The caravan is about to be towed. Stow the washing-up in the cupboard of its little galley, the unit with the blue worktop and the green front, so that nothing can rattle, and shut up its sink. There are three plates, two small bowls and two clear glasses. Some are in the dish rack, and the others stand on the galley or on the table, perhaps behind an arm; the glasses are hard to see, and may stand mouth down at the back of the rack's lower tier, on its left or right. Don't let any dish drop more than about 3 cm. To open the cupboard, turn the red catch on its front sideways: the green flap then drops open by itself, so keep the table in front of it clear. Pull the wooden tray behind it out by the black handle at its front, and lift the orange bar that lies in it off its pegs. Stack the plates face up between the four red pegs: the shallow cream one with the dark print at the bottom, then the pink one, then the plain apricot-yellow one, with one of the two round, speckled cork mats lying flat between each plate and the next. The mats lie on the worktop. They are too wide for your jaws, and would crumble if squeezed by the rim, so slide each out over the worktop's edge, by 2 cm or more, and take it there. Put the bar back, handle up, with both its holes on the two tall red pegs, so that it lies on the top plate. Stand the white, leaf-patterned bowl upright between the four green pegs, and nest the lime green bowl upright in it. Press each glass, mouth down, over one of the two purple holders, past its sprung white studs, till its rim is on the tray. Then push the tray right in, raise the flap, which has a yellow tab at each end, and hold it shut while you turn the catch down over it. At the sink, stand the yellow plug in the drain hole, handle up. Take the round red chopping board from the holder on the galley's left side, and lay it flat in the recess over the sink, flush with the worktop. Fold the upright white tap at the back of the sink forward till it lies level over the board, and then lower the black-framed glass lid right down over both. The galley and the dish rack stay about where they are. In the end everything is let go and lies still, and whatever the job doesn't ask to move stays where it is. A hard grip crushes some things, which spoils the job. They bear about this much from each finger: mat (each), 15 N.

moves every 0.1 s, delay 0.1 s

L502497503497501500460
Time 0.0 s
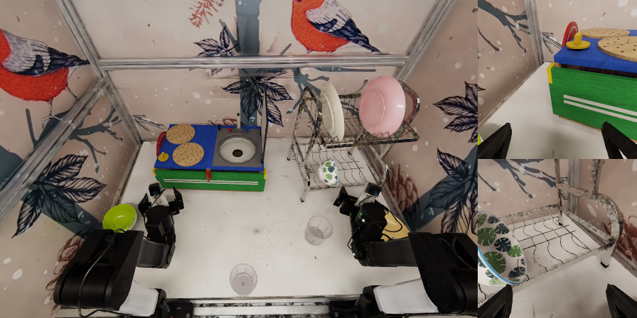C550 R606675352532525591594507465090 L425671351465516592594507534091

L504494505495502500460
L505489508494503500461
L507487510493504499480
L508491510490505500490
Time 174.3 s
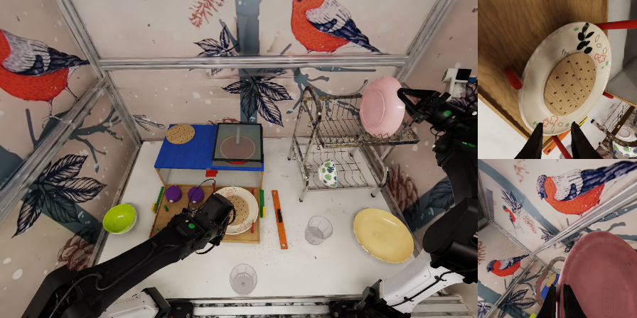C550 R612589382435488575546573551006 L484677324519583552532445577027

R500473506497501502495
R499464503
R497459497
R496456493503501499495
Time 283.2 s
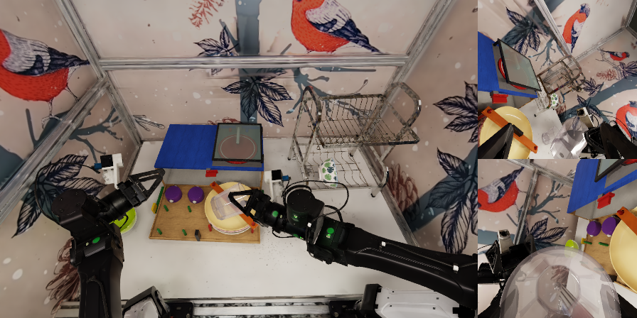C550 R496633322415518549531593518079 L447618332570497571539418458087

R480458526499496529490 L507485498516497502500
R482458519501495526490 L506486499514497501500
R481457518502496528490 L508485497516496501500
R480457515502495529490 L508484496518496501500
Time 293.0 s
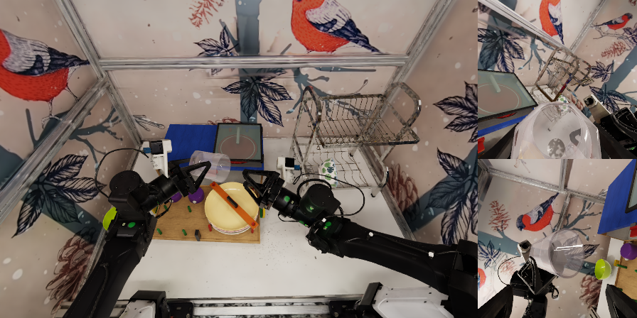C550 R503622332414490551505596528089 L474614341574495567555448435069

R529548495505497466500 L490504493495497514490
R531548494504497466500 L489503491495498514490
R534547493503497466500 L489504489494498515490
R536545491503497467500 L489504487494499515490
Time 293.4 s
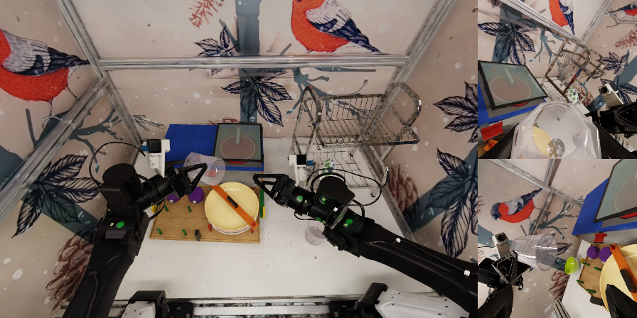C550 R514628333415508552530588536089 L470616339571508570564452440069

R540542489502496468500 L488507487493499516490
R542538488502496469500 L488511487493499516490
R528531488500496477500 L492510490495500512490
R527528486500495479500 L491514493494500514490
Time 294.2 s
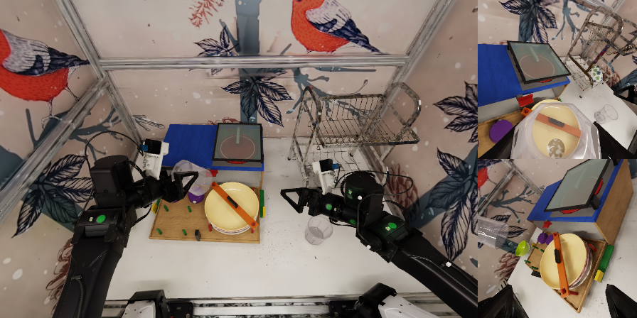C550 R538639329427538557566561544089 L462623337560537571580466450069

R532526482500495481500 L491526509494502517490
R533531480500495480500 L491529513495502518490
R532536477499494479500 L492529516496503518490
R530538477498494480500 L494528517497503517490
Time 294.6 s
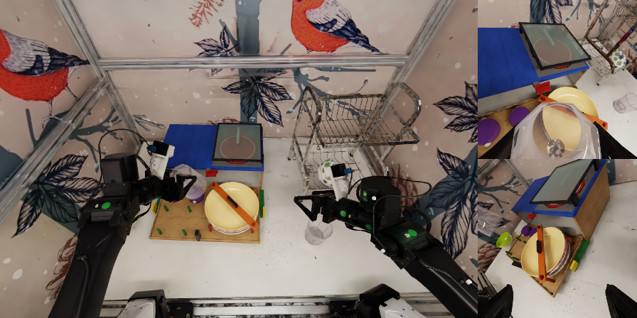C550 R548641327434545560575548546089 L458632341553550569585475454069

R528545475497494479500 L495529518497504517490
R527553474495493479500 L495529519498504518490
R526554474495493480500 L495528521499505517490
R525556476495493480500 L496526522500504515490
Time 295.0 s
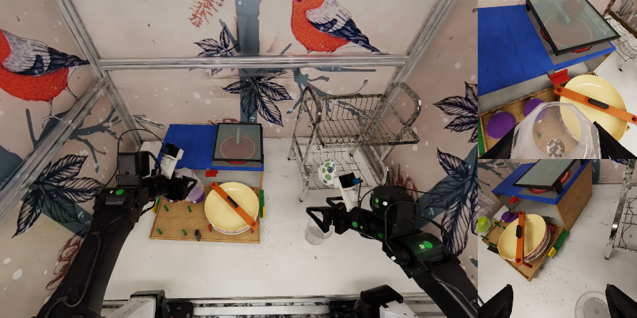C550 R558648323443553562582530549089 L456644347544563564588486454069

R521557476495491481500 L497523522501504512490
R520559476494490481500 L498521522502504511490
R519559476495491482500 L500519519502504508490
R515553477495491484500 L502516516502503505490
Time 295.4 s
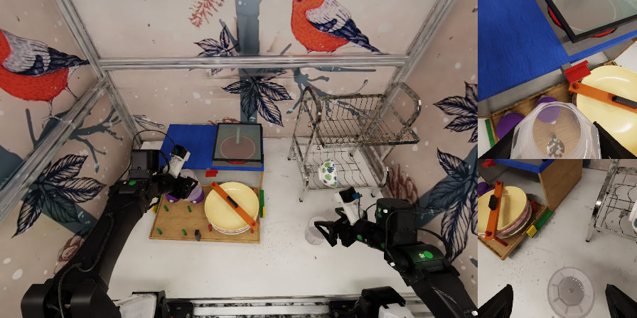C550 R568662319453563561584512553089 L454654354536570562588497453069

R511548479495491487500 L503512512502503502490
R510541482495492489500 L504511508502503501490
R509538483494494491500 L504511506500503501490
R504530485494495494500 L505510503500503500490
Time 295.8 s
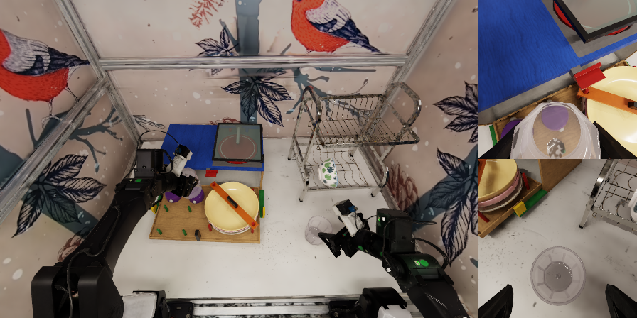C550 R572669316457566561582501557089 L454657357534569563588500453069

R500524486494496497500 L505510504500503500490
R499520488493497498500 L505511504500503500490
R499519488492498499500 L506512505499503500490
R499519489492498500500 L506513504499504500490
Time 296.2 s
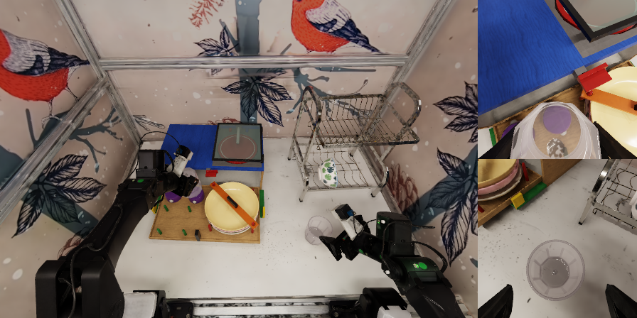C550 R572671315458567561581497559089 L453659358533569564588501453069

R499519489492499500500 L506513504499504499490
R499517489492499500500 L505513503499503499490
R499512492493499501500 L505511503499503499490
R499506495496499501500 L505508501499503499490
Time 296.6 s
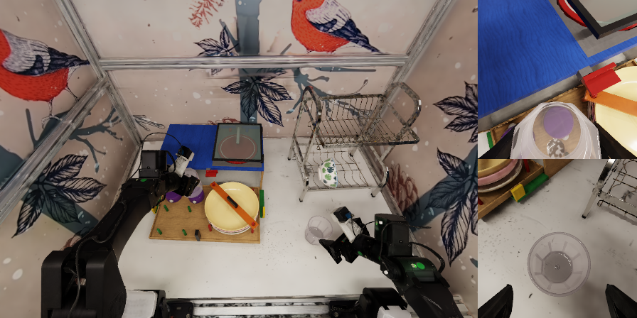C550 R573675313458570558580499560089 L454662360533570564588501453069

R499503497 L505505500499503499490
R498500499 L505504499500503499490
R498499500 L505505498499503499490
L505505498499503499490
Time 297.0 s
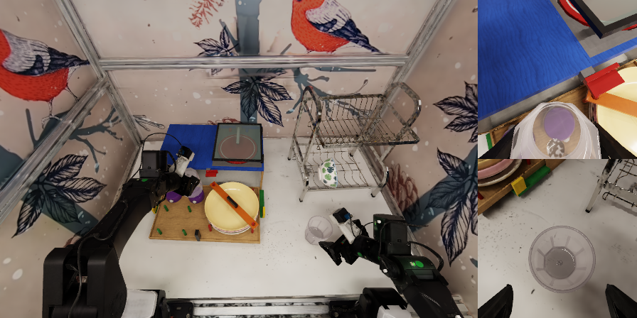C550 R573676312458572555580501560089 L454662360533569564588501452069

L505503498499503499490
L505501498
L504500498
L503500498
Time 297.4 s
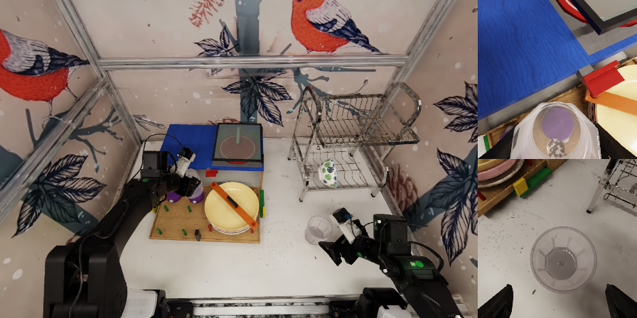C550 R572676312457571555580501561089 L454663360535570563587501451069

hold
hold
hold
hold
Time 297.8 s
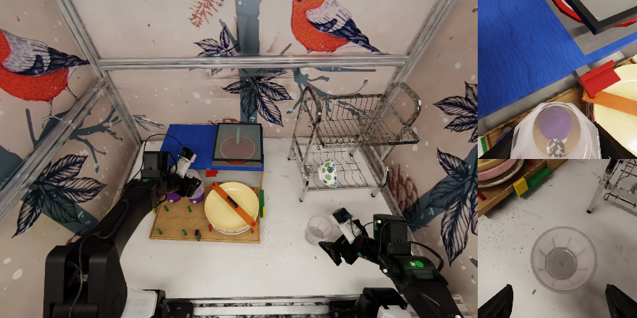C550 R572676312457571555579501561089 L455663360536570562587500450069

L500506501
L501511502
L501518503
L501521504
L500522504
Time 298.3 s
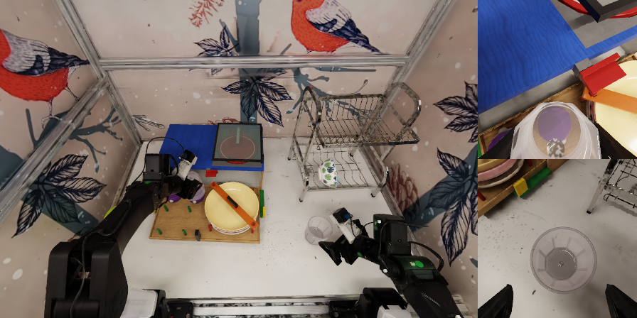C550 R572676312457571555579501561089 L456669359536571561586499450069

L499520505
L498517504503498500490
L498518501
L497518498
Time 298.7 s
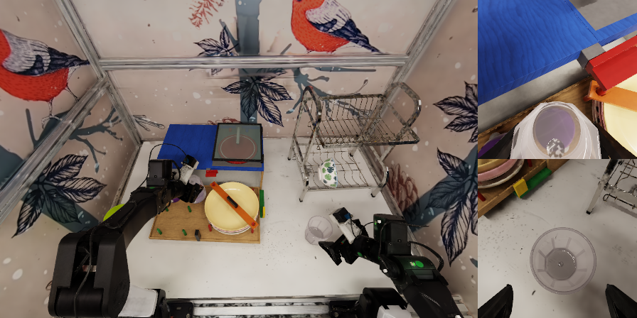C550 R572676312457571555579501561089 L456673360536569563586501449069

L497516497
L496518496496498500490
L496520495496498501490
L495522494495498501490
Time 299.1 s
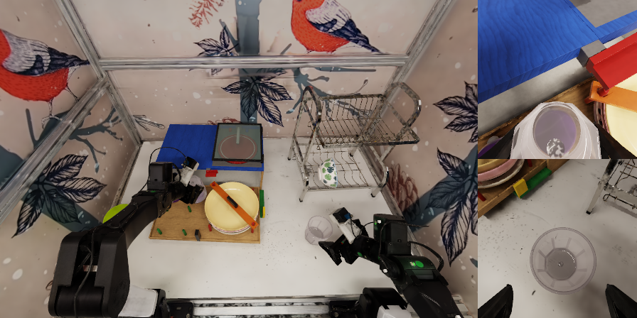C550 R572676312457571556579501561089 L456675361537566565586502449069

L495523493495498501490
L494523493495498501490
L494522493494498501490
L495520493494498501490
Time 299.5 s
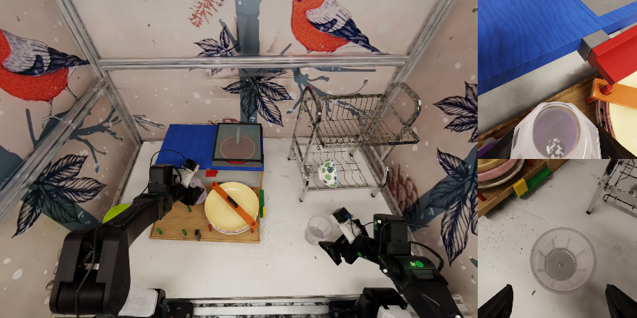C550 R572676312457571556579501561089 L456676361537566566586503449069

L496518493494498500490
L496517493494498500490
L496516493494498500490
L496516493493498500490
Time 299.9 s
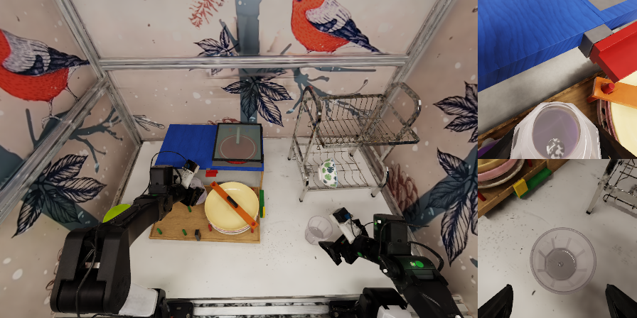C550 R572676312457571556579501561089 L456677361537566566586503449069

L497516493493498500490
L497515492493498500490
L497515492493498501490
L497515491493498501490
